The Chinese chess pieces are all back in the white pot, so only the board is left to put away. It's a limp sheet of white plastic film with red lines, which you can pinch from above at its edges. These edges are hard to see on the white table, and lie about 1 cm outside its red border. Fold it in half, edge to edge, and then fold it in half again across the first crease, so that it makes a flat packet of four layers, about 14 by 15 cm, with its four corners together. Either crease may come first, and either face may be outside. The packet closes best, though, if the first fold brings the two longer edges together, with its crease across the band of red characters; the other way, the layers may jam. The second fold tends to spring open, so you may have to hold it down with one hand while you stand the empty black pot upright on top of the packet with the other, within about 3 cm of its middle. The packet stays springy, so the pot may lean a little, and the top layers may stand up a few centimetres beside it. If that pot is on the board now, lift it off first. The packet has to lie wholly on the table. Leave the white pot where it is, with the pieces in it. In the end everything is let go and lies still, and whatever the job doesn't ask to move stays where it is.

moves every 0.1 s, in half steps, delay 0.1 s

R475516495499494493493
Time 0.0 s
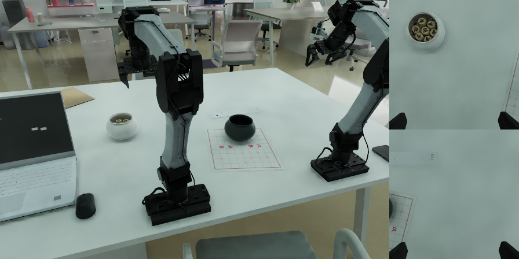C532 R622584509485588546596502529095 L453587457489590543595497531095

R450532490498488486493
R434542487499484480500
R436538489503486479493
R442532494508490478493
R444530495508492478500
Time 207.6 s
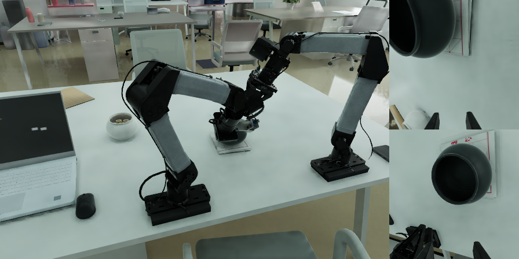C532 R549610471456590499590544504042 L520631444487581557515558420029

hold
hold
hold
hold
hold
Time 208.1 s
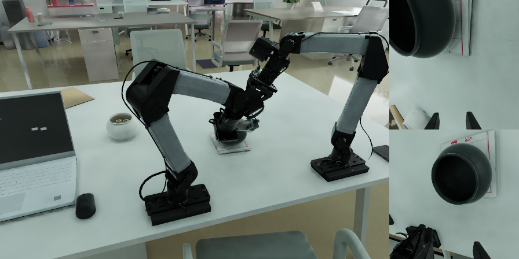C532 R549610471456590499590544504042 L520631444487581557515558420029

hold
hold
hold
hold
hold
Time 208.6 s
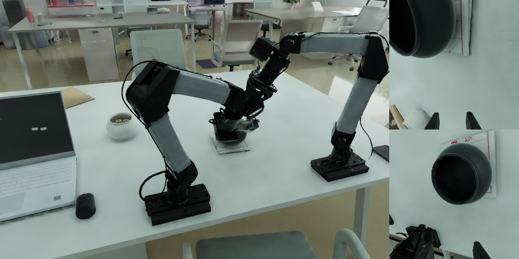C532 R549610471456590499590544504042 L520631444487581557515558420029

hold
hold
hold
hold
hold
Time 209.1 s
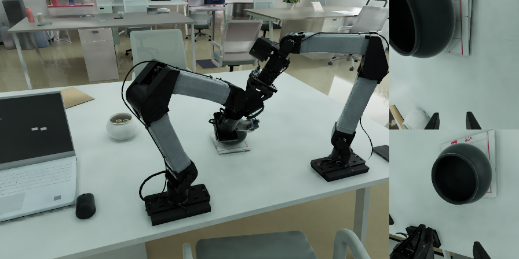C532 R549610471456590499590544504042 L520631444487581557515558420029

done
